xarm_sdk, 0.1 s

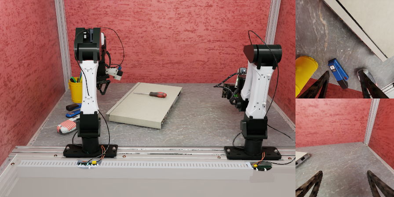R 364 -325 123, 99 -9 -12, -9 -99 -4, 95. L 371 321 108, 2 0 -100, -90 -43 -2, 63. Camera -963 66 651, 92 2 -40, 2 -100 0
right.set_servo_cartesian([364.1, -324.9, 123.5, -160.0, -82.9, -25.2])
right.set_gripper_position(850)
left.set_servo_cartesian([371.3, 321.1, 108.4, -179.0, -0.6, -64.6])
left.set_gripper_position(570)

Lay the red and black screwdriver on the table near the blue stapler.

right.set_servo_cartesian([364.2, -324.9, 123.5, -159.9, -82.9, -25.3])
left.set_servo_cartesian([387.2, 257.8, 124.4, -175.6, -1.2, -76.1])
left.set_gripper_position(575)
